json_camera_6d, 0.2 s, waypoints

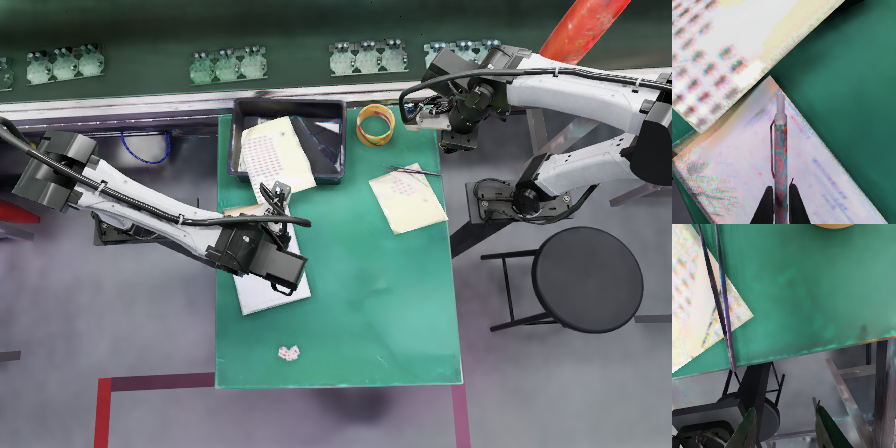R 237 -174 891, -4 23 97, 16 -96 23, 37. L -131 16 854, 10 -19 98, 92 40 -2, 8. Camera 889, -1 -23 -97
{"right": {"position": [0.237, -0.174, 0.891], "rotation": [-0.986, -0.169, -0.003, 0.164, -0.959, 0.230], "gripper": 0.037}, "left": {"position": [-0.131, 0.016, 0.854], "rotation": [0.383, -0.900, -0.209, 0.918, 0.395, -0.016], "gripper": 0.008}}

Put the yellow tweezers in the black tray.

{"right": {"position": [0.245, -0.186, 0.885], "rotation": [-0.992, -0.114, -0.051, 0.099, -0.967, 0.235], "gripper": 0.037}, "left": {"position": [-0.110, -0.009, 0.800], "rotation": [0.352, -0.915, -0.196, 0.925, 0.372, -0.079], "gripper": 0.000}}
